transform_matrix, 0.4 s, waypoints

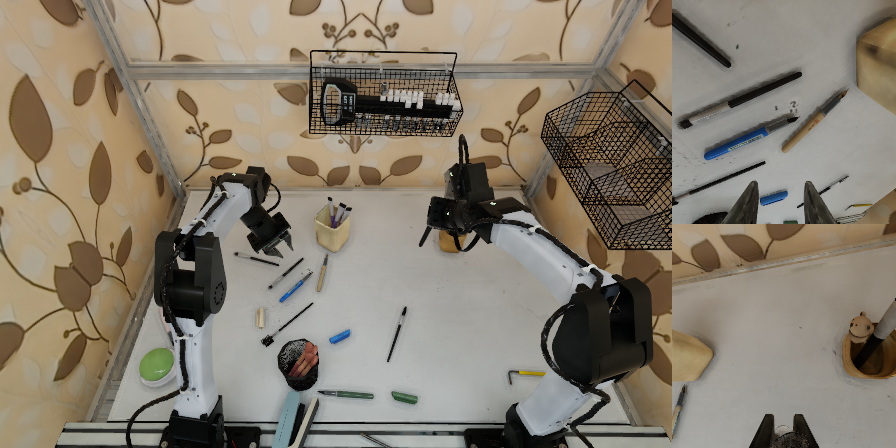R 455 -185 206, 67 16 -72, -2 -97 -24, 13. L 418 187 110, 2 -38 -92, 52 -79 33, 30. Camera -141 44 857, 66 1 -75, 1 -100 -1
right matrix: 0.738 -0.020 0.674 0.455 -0.176 -0.971 0.164 -0.185 0.651 -0.240 -0.720 0.206; gripper: 0.013
left matrix: 0.856 0.517 0.017 0.418 0.484 -0.788 -0.380 0.187 -0.183 0.334 -0.925 0.110; gripper: 0.030

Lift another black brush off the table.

right matrix: 0.645 -0.343 0.683 0.470 -0.225 -0.939 -0.259 -0.267 0.730 0.014 -0.683 0.225; gripper: 0.000
left matrix: 0.337 0.941 -0.005 0.453 0.941 -0.337 -0.020 0.265 -0.021 0.003 -1.000 0.083
